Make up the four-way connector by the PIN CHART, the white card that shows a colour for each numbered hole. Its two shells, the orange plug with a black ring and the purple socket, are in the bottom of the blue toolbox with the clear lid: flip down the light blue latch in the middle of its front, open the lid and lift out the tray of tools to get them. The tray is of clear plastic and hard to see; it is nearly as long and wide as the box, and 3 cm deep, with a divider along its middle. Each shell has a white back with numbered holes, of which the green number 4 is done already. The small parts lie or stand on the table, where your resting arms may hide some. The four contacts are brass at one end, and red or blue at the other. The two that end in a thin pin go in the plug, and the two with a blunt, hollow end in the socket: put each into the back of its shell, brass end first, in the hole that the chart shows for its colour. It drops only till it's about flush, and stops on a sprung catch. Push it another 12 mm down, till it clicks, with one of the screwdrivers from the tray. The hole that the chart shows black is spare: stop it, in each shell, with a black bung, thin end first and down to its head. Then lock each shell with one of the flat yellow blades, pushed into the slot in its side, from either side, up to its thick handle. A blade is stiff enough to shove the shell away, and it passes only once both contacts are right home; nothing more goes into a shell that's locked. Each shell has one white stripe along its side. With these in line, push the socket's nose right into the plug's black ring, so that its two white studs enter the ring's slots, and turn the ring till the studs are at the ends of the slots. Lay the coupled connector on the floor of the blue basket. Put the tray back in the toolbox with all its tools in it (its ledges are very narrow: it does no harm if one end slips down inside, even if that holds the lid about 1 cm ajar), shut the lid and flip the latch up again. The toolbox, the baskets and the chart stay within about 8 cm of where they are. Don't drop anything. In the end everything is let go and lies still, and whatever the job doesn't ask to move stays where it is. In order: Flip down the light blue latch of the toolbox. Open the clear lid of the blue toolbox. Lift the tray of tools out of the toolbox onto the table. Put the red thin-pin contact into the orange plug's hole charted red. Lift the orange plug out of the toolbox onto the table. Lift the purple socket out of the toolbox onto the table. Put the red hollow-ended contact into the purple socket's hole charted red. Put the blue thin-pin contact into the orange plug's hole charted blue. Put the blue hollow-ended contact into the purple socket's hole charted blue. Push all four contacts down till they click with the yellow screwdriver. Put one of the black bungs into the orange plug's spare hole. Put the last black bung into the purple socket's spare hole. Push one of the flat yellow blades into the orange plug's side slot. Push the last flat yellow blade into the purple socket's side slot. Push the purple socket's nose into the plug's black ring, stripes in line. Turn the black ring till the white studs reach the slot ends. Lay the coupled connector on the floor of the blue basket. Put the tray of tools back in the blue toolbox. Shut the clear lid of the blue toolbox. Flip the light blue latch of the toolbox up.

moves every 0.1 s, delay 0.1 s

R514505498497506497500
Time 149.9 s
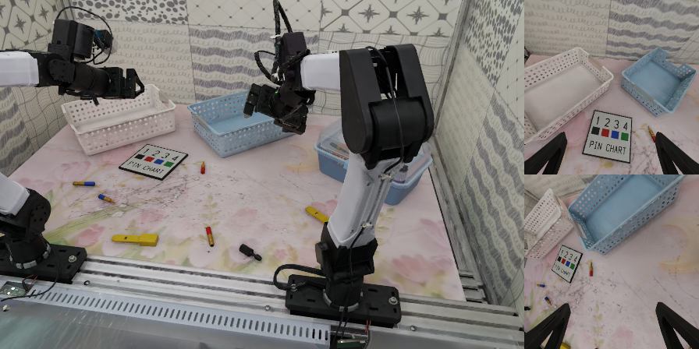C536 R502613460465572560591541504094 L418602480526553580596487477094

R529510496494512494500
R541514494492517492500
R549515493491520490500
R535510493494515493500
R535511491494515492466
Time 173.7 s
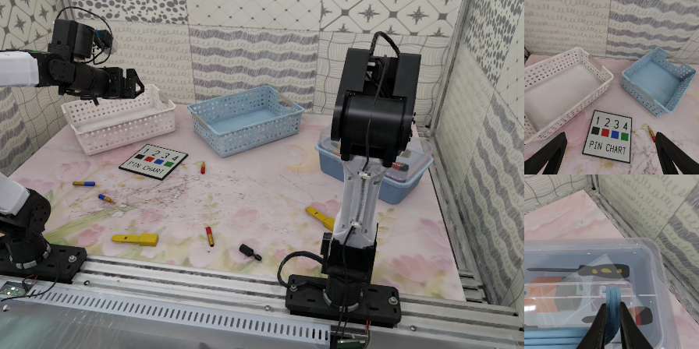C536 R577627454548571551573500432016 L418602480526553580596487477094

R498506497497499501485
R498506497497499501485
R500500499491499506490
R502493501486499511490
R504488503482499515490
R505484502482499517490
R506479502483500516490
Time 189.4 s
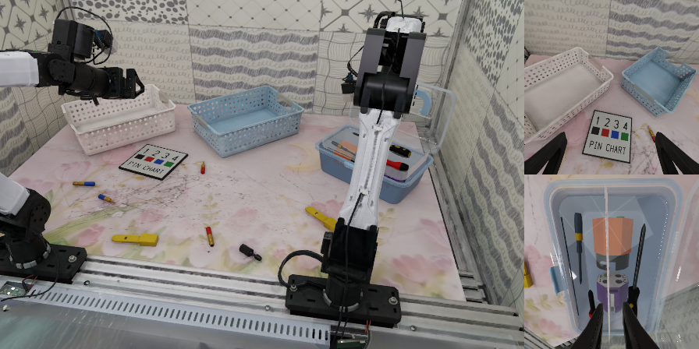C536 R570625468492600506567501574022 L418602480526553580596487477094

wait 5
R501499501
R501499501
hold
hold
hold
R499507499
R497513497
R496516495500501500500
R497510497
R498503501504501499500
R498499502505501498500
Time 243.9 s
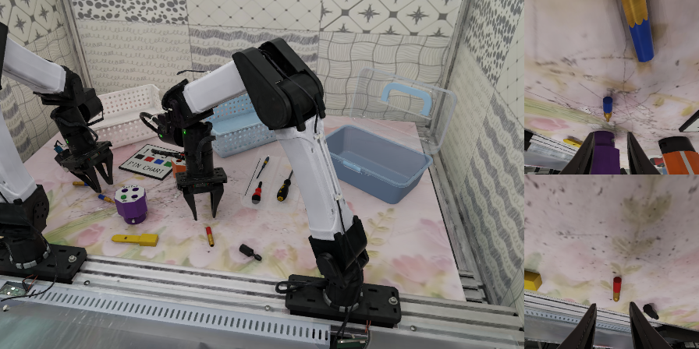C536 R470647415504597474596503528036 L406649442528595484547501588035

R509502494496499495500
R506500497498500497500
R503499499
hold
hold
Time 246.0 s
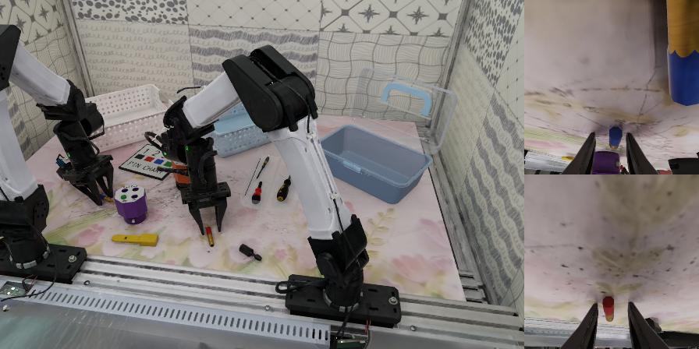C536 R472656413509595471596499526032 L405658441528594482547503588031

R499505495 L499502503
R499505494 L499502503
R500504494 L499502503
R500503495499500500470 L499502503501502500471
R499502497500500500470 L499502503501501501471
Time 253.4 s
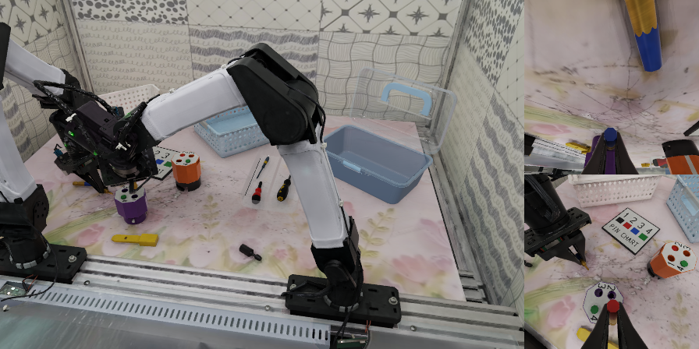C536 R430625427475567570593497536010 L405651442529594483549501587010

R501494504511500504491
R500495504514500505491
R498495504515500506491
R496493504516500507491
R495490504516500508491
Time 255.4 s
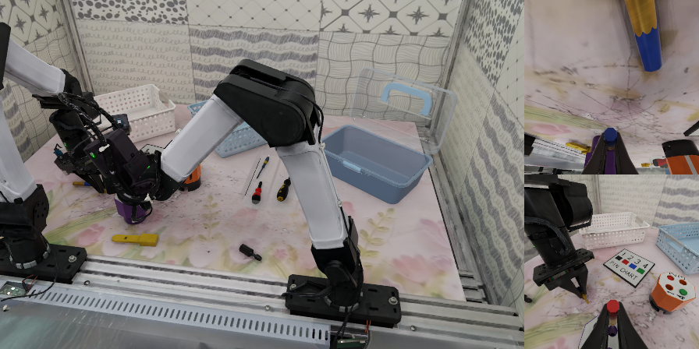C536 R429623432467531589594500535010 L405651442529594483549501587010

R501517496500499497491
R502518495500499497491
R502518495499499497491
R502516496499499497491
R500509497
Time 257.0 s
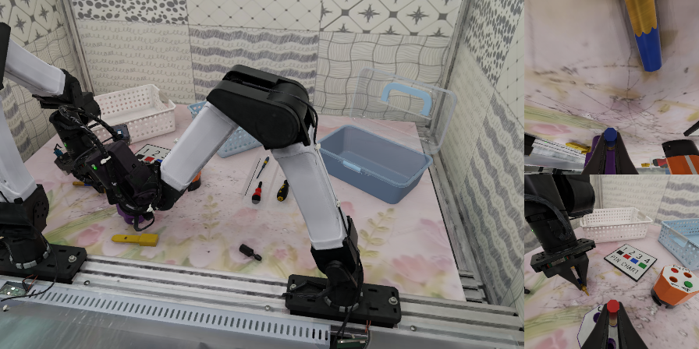C536 R429627430466532589593498536010 L405651442529594483549501587010

R501504500
R500508501
R500512500
R500512500
R500509500
R500509500
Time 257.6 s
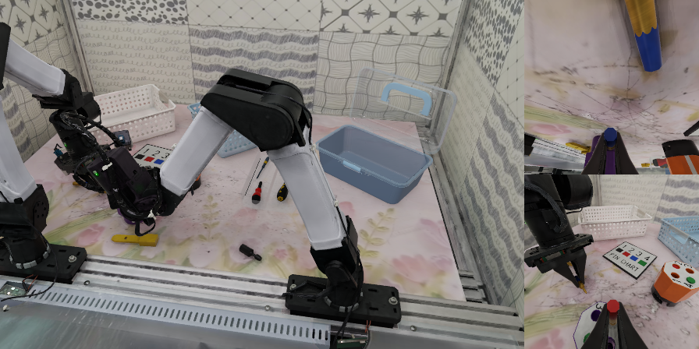C536 R429630430467531589594498535010 L405651442529594483549501587010

R500511500
R500514500
R500511499
R499506500
R498501500
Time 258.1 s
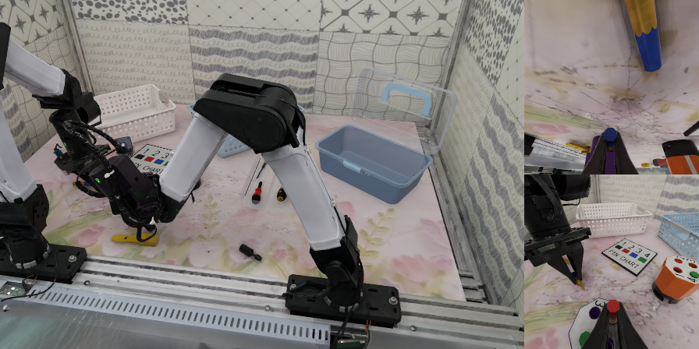C536 R430634430468531589594498535010 L405651442529594483549501587010

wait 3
R498501500
hold
hold
R498500500500499501514 L508492509504505506491
R499500500500499501513 L516484518509510511491
R499500500500499501511 L523476524512513515491
L524474523513513517491
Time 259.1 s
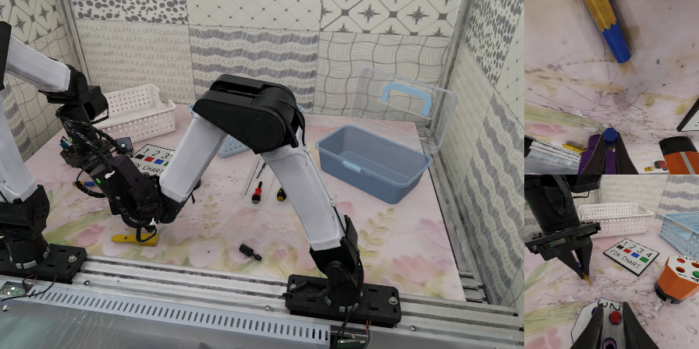C536 R429634430466531589593499536022 L410647448521597489557496582010

R502493500 L521475518512510519491
R503485500 L519476516513510521491
R509482491500499499500 L519477514513509521491
R514477482500498499500 L519476513514509521491
R521476471500496500500 L517478511514508520491
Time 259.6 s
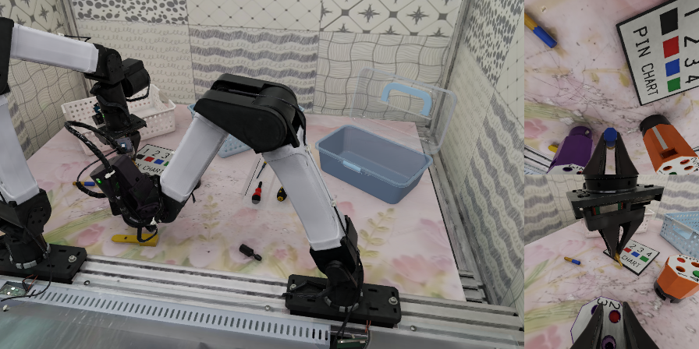C536 R431633429466533588593498537022 L423636456502600507572494569010

R523479463500496501500 L515479509515507519491
R523486467500497501500 L510484506513505517490
R525489468500498501500 L510484505513504516490
R528490469501498501500 L513483506513505515490
R529488471 L514483506513505514490
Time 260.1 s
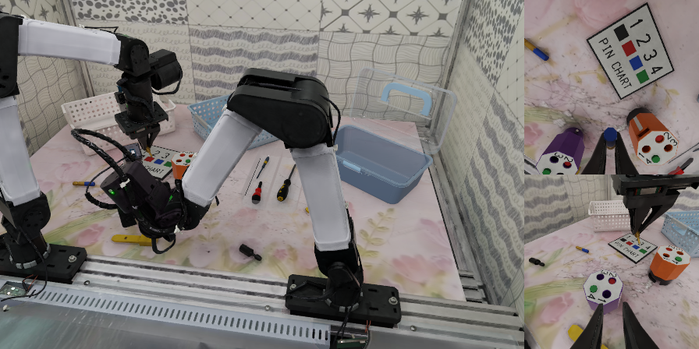C536 R437631416459534584589498545022 L431629458488597522580496560010

R529487470502498502500 L517483505515506513490
R531488471502498502500 L517484503516506514490
R531490472502498501500 L517485503515506513490
R532491473502498502500 L520486503516506513490
R532493472502497502500 L522487504517506512490
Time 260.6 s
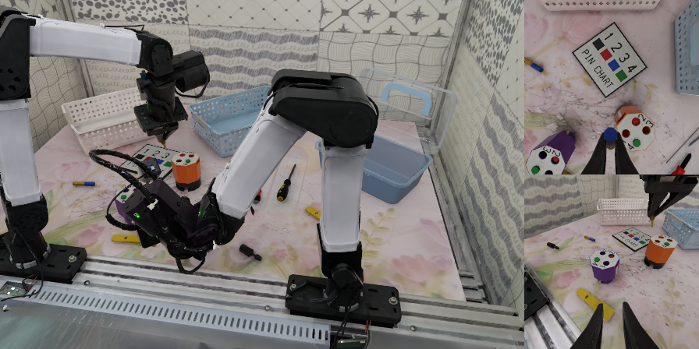C536 R447630402451534581585499552022 L441624458480590539587498550010

R533495475503498501500 L522489503517505512490
R523493486 L524490502517506511490
R514492497502503501500 L523490502517505511490
R509493503502504501500 L520490501516505510490
R508493503502503501500 L512492502512503507490
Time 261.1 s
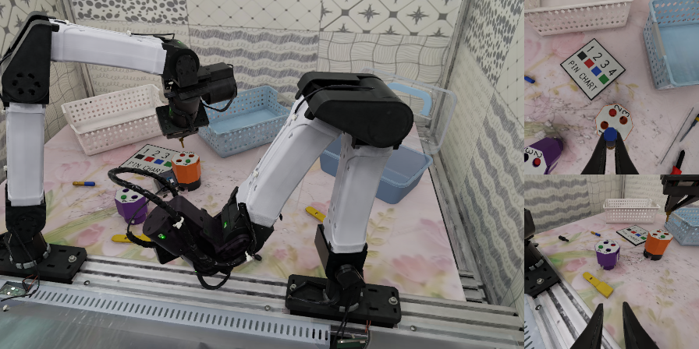C536 R455630394447533578582499557022 L454621457475579557592500540010

R507493503502503501500 L508495502511502507490
R507493503502503501500 L507497503511502506490
R505493502502502501500 L509499502511503506490
R503496501 L507502501509502505490
R502499500 L504504502507501503490
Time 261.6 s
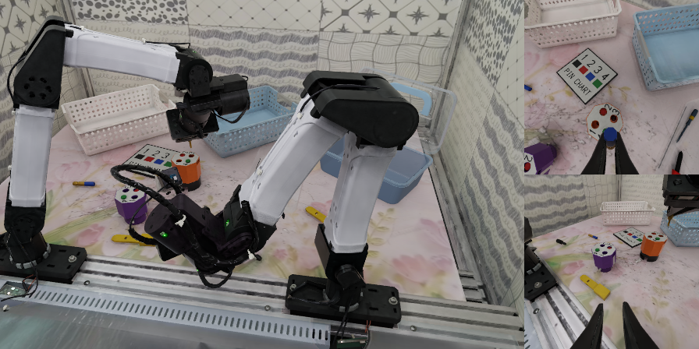C536 R456628395448531580584500555022 L457621457473572564593502537010

L502506503505500502490
L501508503505500502490
L500511502504501503490
L499511501504501503490
L500508501503501503490
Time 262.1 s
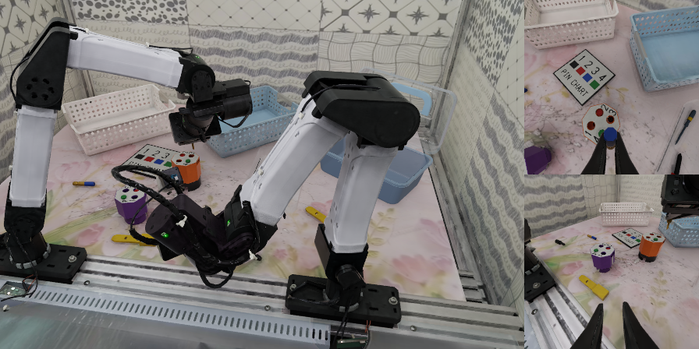C536 R456628395448531580584500554022 L458623457474571565593501537010

L500504501503501503490
L500503501503501503490
L500503501503501503490
L500503501503500503490
L499503500503500503490
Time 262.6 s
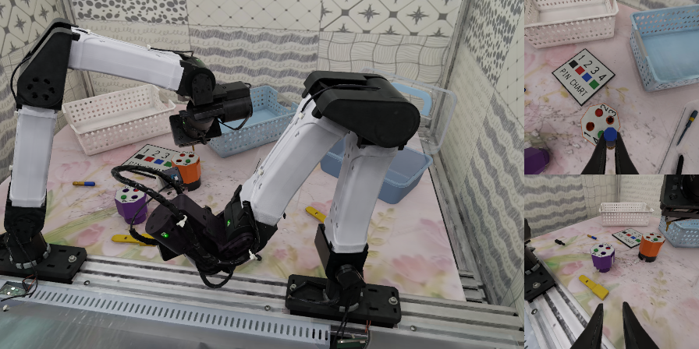C536 R456628395448531580584499554022 L458624458473570566593501537010

L499502500
hold
hold
hold
hold
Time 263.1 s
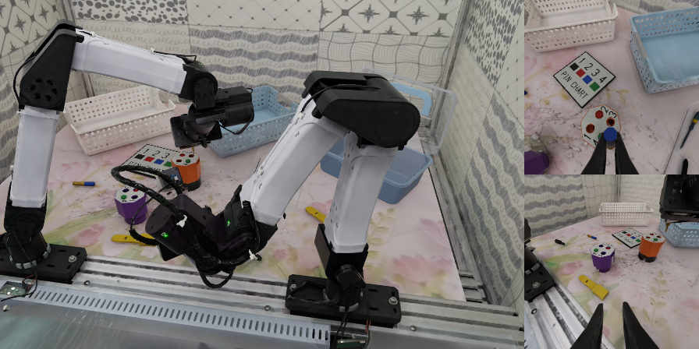C536 R456628395448531580584499554022 L458624458472568567593502537010

hold
L499499501503500501490
L499498502507500503490
L498497504510501504490
L499496505512501504490
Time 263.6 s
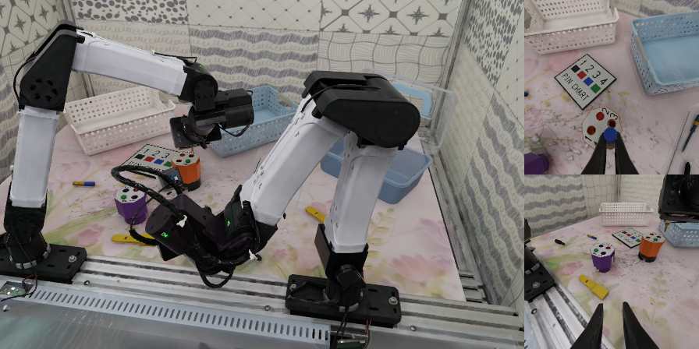C536 R456628395448531580584499554022 L458624458470564570593503536010

L499495506513500504490
L500494507514500504490
L500494507514500504490
L498494507514500504490
L499493507515500504490
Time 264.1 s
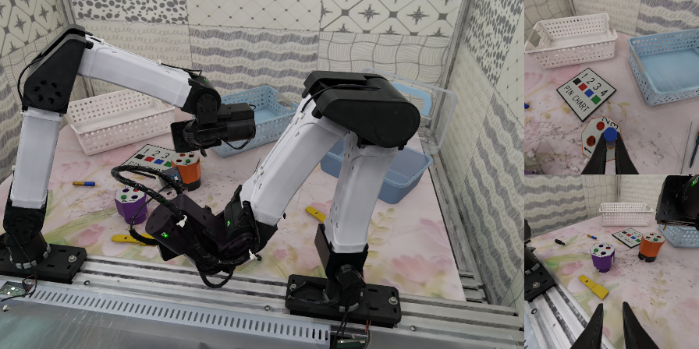C536 R456628395448531580584499554022 L457623460467551579593504536010

L499492507515500504490
L500493506514500504490
L500494505513500504490
L500499504509500502490
L500503503506500501490
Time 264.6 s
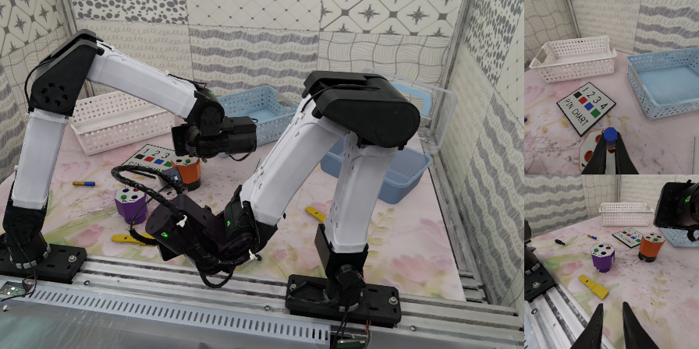C536 R456628395448531580584499555022 L456622462465536586593503536010

L500504502503500500490
L501505502
L501506501
L500507501
L500509501
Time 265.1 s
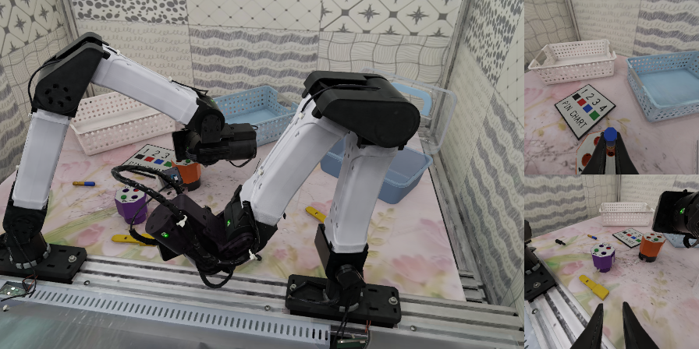C536 R456628395448531580584499555022 L456624462465534587593502536010

L500509501
L500506501
L500503501
hold
hold
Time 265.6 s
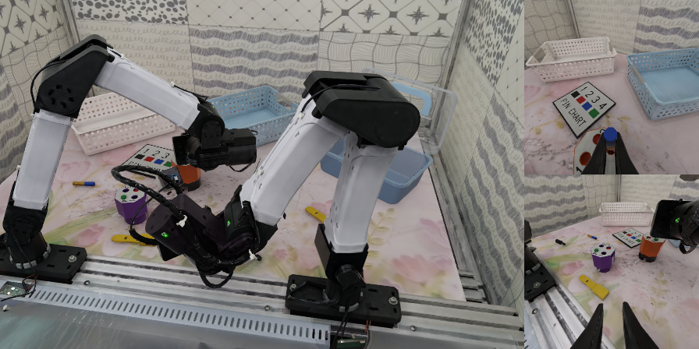C536 R456628395448531580584499555022 L456627462465534587593502536010

hold
L500503500
L501507500501500501490
L501510500
L500512499
L500510499
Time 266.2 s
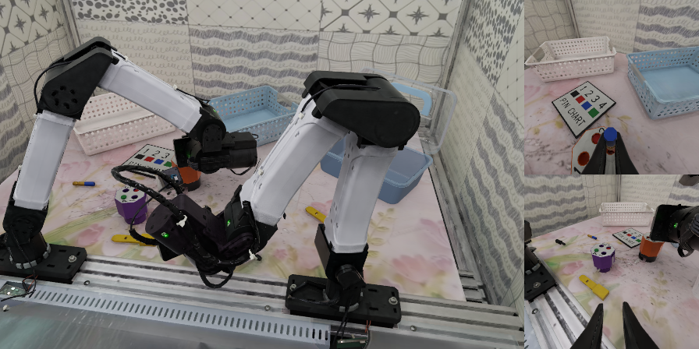C536 R456628395448531580584499555022 L456630462465533587593503536010

L501508500
L502508500
L502509500
L501508500
L501505500
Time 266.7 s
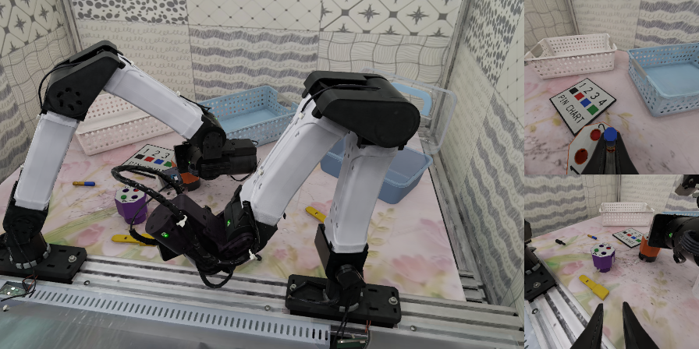C536 R456628395448531580584499555022 L456633462465533588593503536010

hold
hold
hold
hold
L500500500500500500514
L500500500500500500512
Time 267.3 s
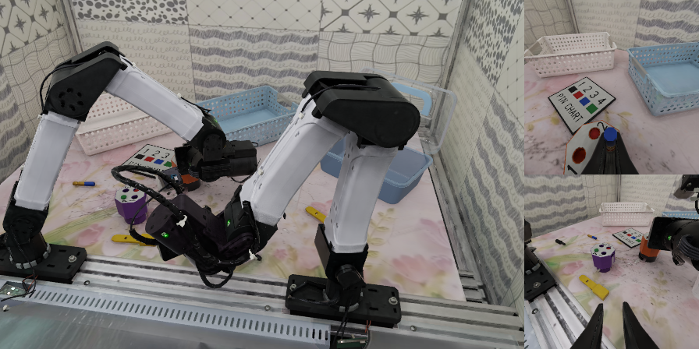C536 R456628395448531580584499555022 L456634462465533588593502536010

L500500499500500500511
hold
hold
hold
L499491499
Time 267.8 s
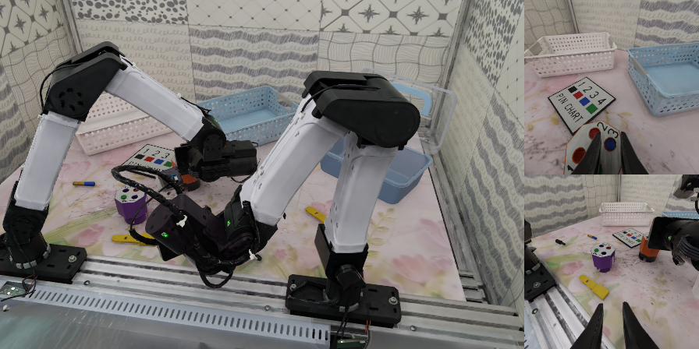C536 R456628395448531580584499555022 L456634462465533588593502537021

L499481500
L497481500495502504500
L497480500491504505500
L495480500486507507500
L491481500481509509500
L487486499478511511500
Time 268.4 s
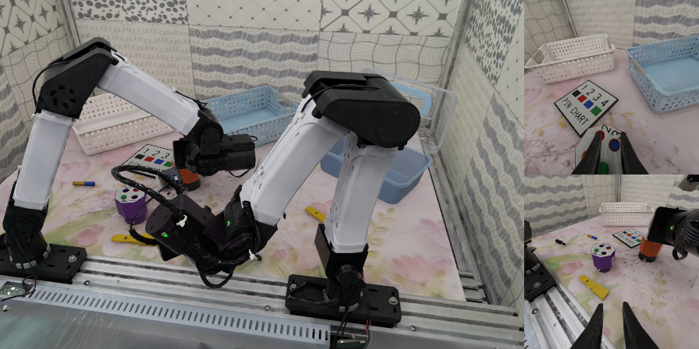C536 R456628395448531580584499555022 L455629461467538587594514530021

L484489500476512511500
L482493501476513511500
L481494501476514511500
L482495501476516510500
L483497501476517509500
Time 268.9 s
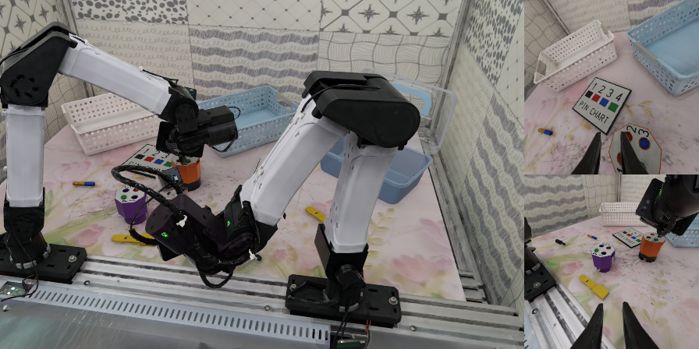C536 R456628395448531580584499555022 L447627461469552579593534514021

L484499501477518508500
L485500502477519508500
L486503501477519508514
L486504501478520507514
L486506500478520506508
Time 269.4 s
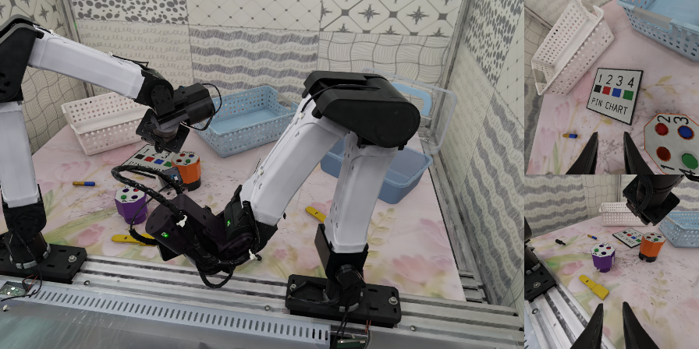C536 R456628395448531580584499555022 L437628462472570566585550484034

L485507499479521506500
L485507499479521505500
L485508499479522505500
L485509499479522504500
L484509498480522504500
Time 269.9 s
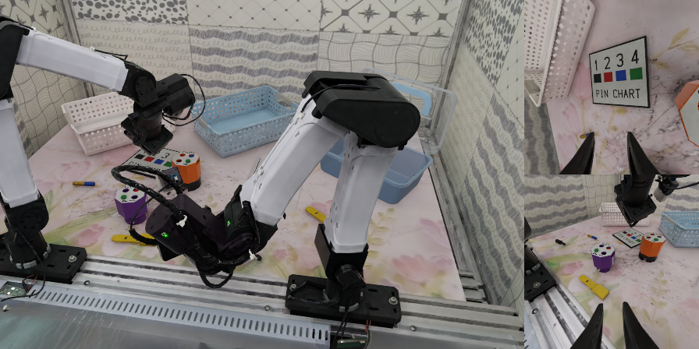C536 R456628395448531580584499555022 L427634463473582551572552455035

L484509497480523503500
L483508497480523503500
L482508497481523502500
L482508496481523502500
L481509494481524502500
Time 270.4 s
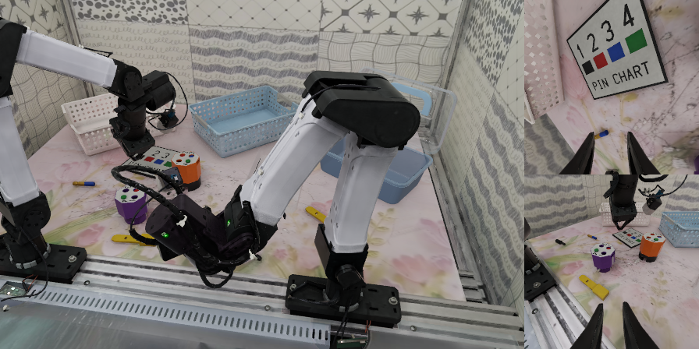C536 R456628395448531580584499555022 L418639463473589536557545431035

L480509494481524502500
L478510493481524502500
L477511492480524502500
L476512491480524502500
L476513490480524502500
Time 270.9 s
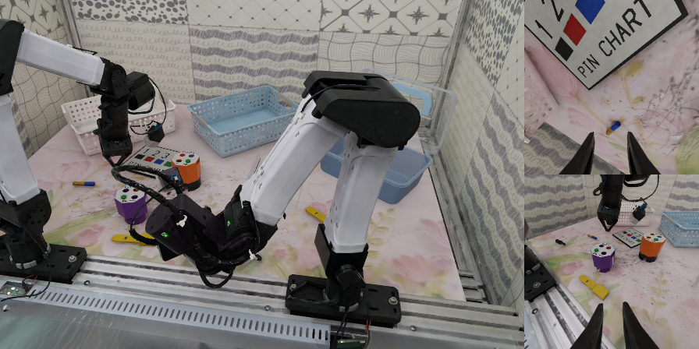C536 R456628395448531580584499555022 L406643461472594521535530411035

L477513489481523502500
L480511489483521501500
L484509491485519500500
L492505493489514498500
L494504494491511497500
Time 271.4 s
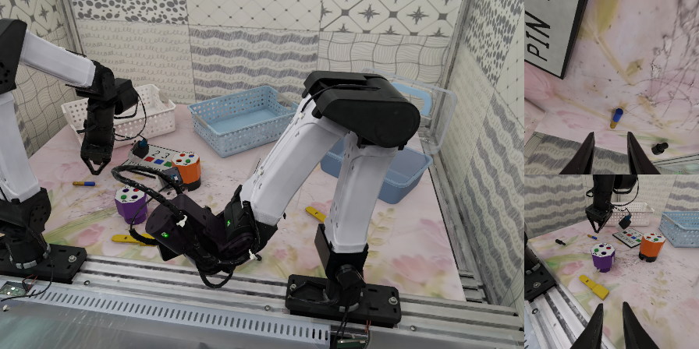C536 R456628395448531580584499555022 L395647458468594508511512401035

L495504494492509497500
L494505494492508497500
L495505494492507497500
L495504494493507497500
L495504494493506497500
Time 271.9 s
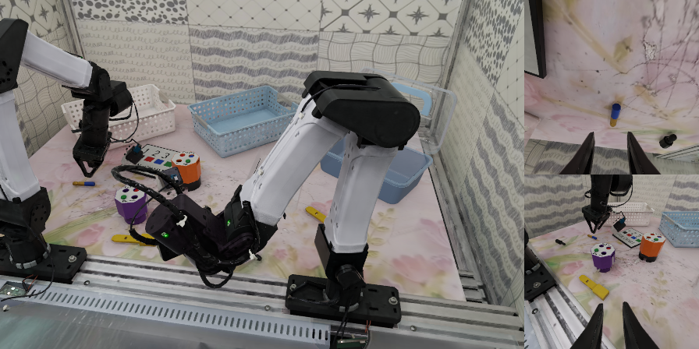C536 R456628395448531580584499555022 L392648458467594504503505400035

L495504494493506497500
L497503495495505497500
L500502495496503497500
L502501496497502497500
L502500497498501496500
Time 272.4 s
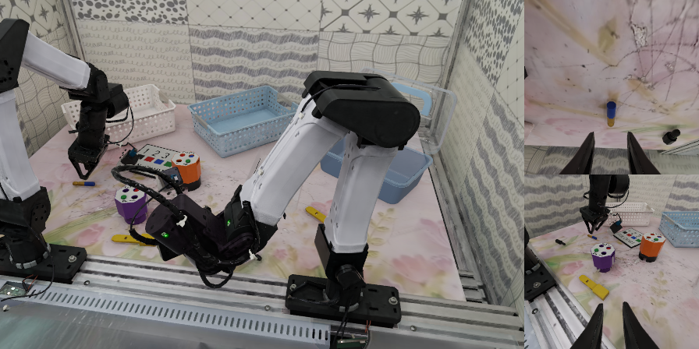C536 R456628395448531580584499555022 L389649457466594501497500400035

L502500497498501496500
L502500498498500496500
L503500498499500496500
L503499498499500497500
L503499499
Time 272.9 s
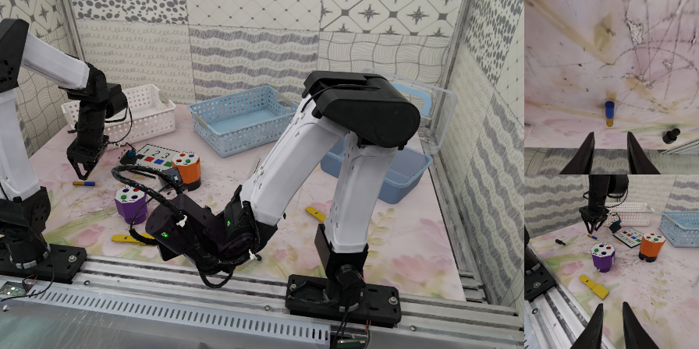C536 R456628395448531580584499555022 L389649456467595500496499400035

L502499499
hold
L500498501
L500498501
L500498501
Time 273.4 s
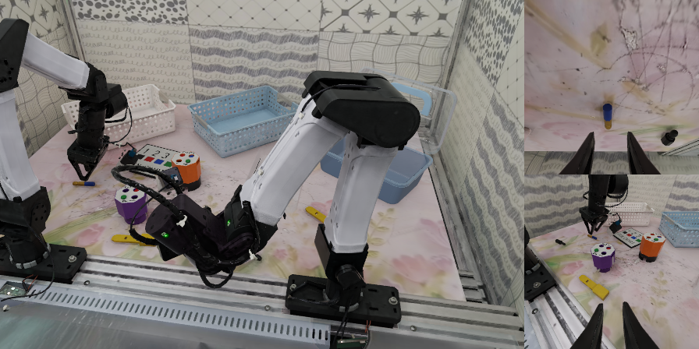C536 R456628395448531580584499555022 L390649456469595499496498400035

L500498501
L500498501
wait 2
L497507502
L495513503
L494517503
L496515504
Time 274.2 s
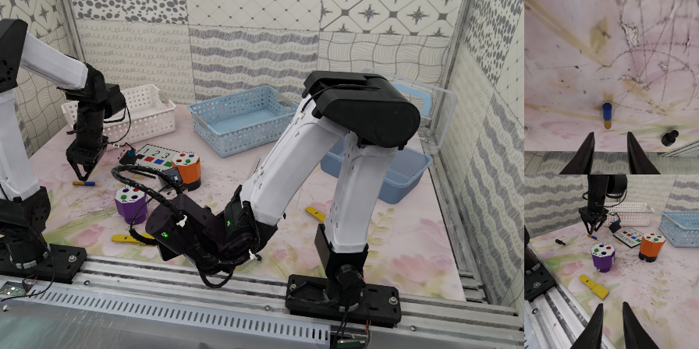C536 R456628395448531580584499555022 L389650455469595499497498400035

L499515505
L499516504
L499518503
L499515502
L500515503
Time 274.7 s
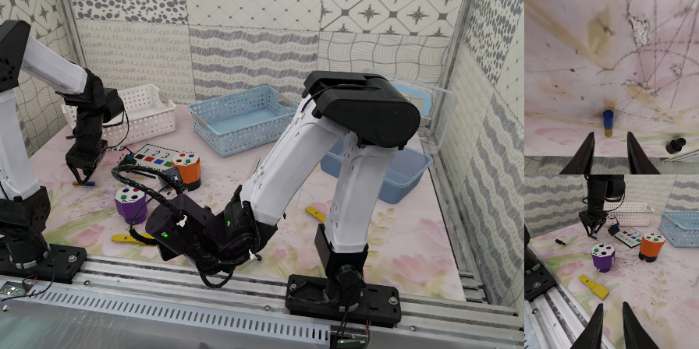C536 R456628395448531580584499555022 L388654456469595500497499400035

L500515503
L500517502
L500515501499501500493
L500512501500501500493
L500509501
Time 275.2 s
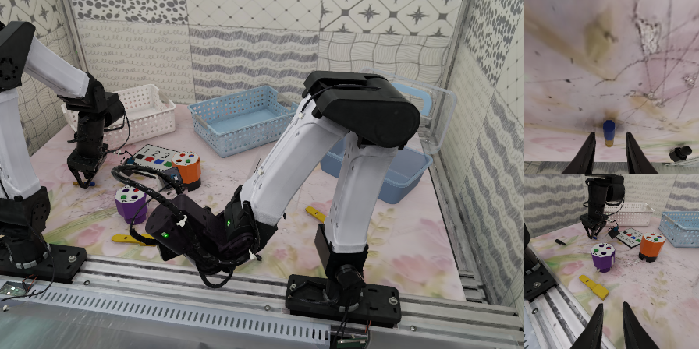C536 R456628395448531580584499555022 L388656456469595500496499400031

L500508502
L500507502
L500507502
L500506501499500500471
L499505500499500501471
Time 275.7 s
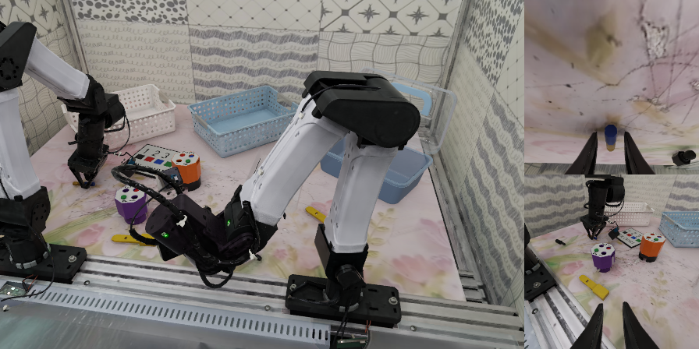C536 R456628395448531580584499555022 L388657457469595501496500400020

L500502500499500500489
L500502500499500500490
L500502500499500500490
L500502500499500500490
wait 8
L500490499500500501490
L501478499
L505471495501499495490
L511466492502497488490
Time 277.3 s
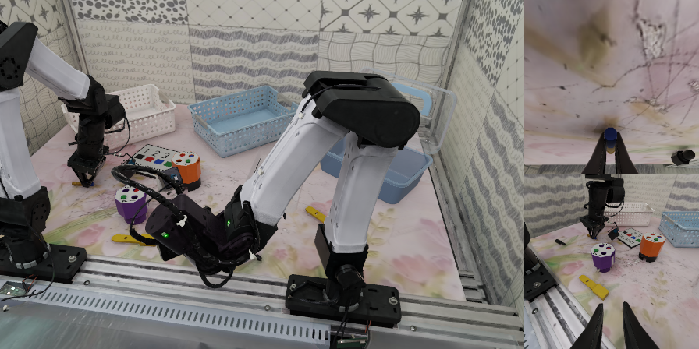C536 R456628395448531580584499555022 L388656456469595499496498400010

L519462485504496480490
L525462479503495476490
L529466474501495473490
L531471469499495472490
L530474467498495471490
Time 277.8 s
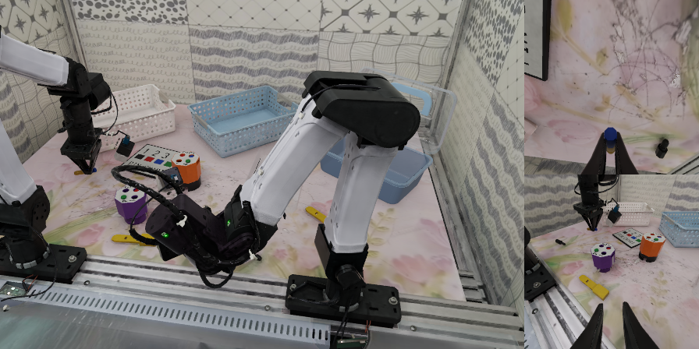C536 R456628395448531580584499555022 L394644452492600505500505400010

L531473468499495470490
L532471469499495469490
L534470470500495469490
L534470470499495469490
L534469470499495468490
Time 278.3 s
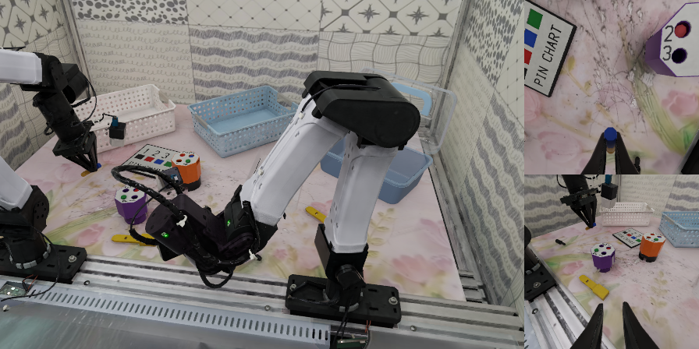C536 R456628395448531580584499555022 L404635442528596508509506401010

L533468471499495468490
L534467471500495468490
L533467472500496468490
L531467473500496469490
L526474478499497473490
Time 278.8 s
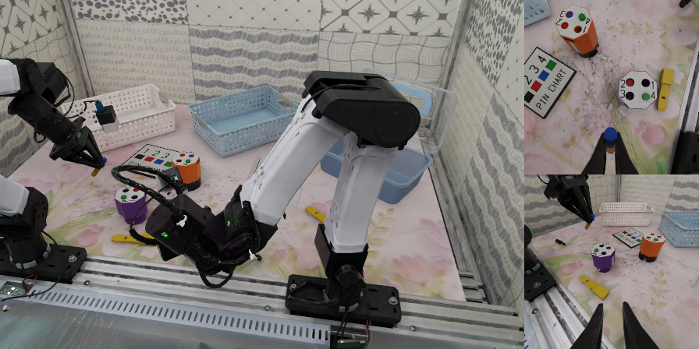C536 R456628395448531580584499555022 L414625433557581513517504402010

L522480482499498476490
L516486488499499482490
L512491492499500488490
L509494495500500492490
L508498497501500494490
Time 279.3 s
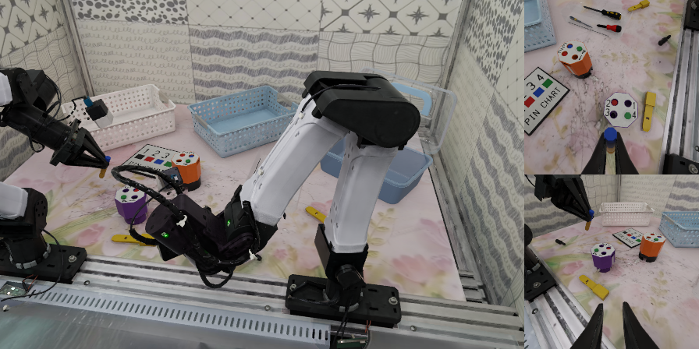C536 R456628395448531580584499555022 L418623428570571513519498402010

L507500497501500495490
L506500499502500495490
L506497500503500495490
L506494501503500495490
L506492501503501496490
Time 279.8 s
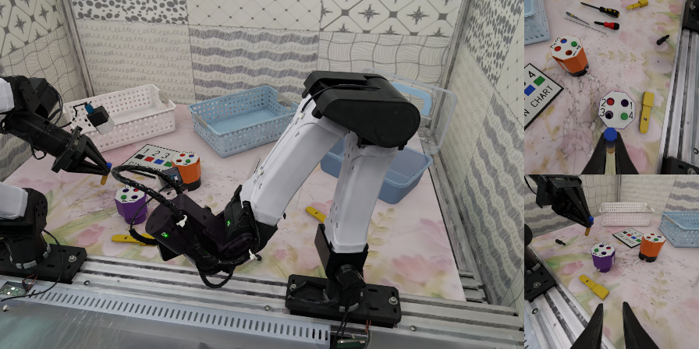C536 R456628395448531580584499555022 L418626427570570512520496402010

L506491501503501496490
L506491500503501496490
L505491500502500496490
L504492500502500496490
L503494500501501497490
